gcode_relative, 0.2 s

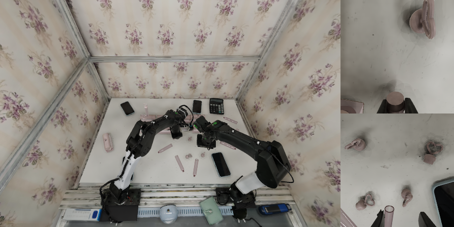R 251 -159 105, 18 -3 -98, -16 -99 0, 40. L 353 -9 36, 5 -14 -99, -98 -18 -3, 20. Camera -133 56 875, 63 -2 -77, -2 -100 1

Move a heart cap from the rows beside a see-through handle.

T1 G91 G1 X12.9 Y-16.4 Z-7.0 A0.0 B2.1 C-4.5 S40.0
T2 G91 G1 X0.6 Y0.3 Z0.7 A-0.2 B0.1 C0.0 S15.2
